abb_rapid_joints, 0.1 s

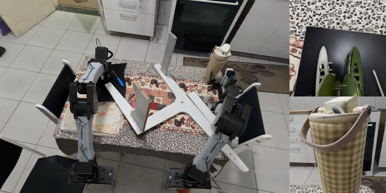R joints -27 125 62 66 -25 2, 531 -423 153, 100 -4 4, -4 -100 -1, 92. L joints 0 138 115 -35 -9 -14, 593 258 58, 53 16 -83, 29 -96 0, 56. Camera -86 -3 891, 52 0 -86, 4 -100 2
T_ROB_R: MoveAbsJ [-27.3,125.0,61.7,66.3,-25.1,1.7], vmax, fine, tool0;
T_ROB_R: g_MoveTo 92.2;
T_ROB_L: MoveAbsJ [-0.1,137.6,115.2,-34.9,-9.3,-14.0], vmax, fine, tool0;
T_ROB_L: g_MoveTo 56.2;

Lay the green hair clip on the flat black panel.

T_ROB_L: MoveAbsJ [-0.3,134.2,113.8,-35.8,-9.3,-14.2], vmax, fine, tool0;
T_ROB_L: g_MoveTo 57.4;
